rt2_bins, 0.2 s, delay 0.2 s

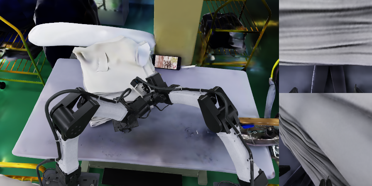R 376 132 50, 6 78 -62, 82 -39 -42, 0. L 301 167 16, 46 22 -86, 40 -92 -2, 62. Camera -297 34 948, 65 6 -76, 8 -100 -1

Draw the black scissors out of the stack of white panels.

0 128 128 128 128 128 128 255 128 128 130 128 127 128 110
